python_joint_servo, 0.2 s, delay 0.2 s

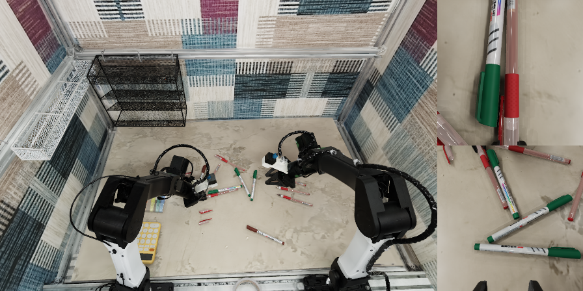R joints 9 101 67 -37 -45 -64, 350 -136 102, 11 73 -68, 98 -17 -2, 31. L joints -17 105 54 -17 29 53, 330 115 14, 14 -56 -82, -97 -24 -1, 12. Camera -113 56 880, 63 -1 -78, -3 -100 -1
right.servo_j([0.152, 1.767, 1.167, -0.648, -0.784, -1.123])
right.gripper.move(0.031)
left.servo_j([-0.303, 1.837, 0.949, -0.302, 0.507, 0.929])
left.gripper.move(0.012)

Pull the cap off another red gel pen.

right.servo_j([0.261, 1.717, 1.117, -0.608, -0.775, -1.082])
left.servo_j([-0.304, 1.780, 0.990, -0.412, 0.513, 0.936])
left.gripper.move(0.000)
